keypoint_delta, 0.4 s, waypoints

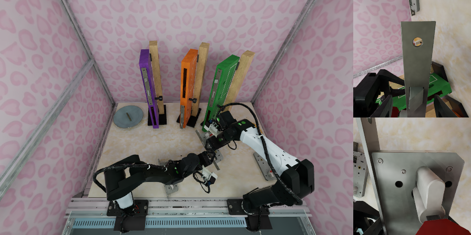R 187 720 384, -39 91 12, 80 26 54, 68. L 179 728 329, 80 27 54, -39 92 11, 49. Camera 883, 0 78 63, 100 0 0

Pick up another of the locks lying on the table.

R500500500533511522467489478 L501502498496510496502503499
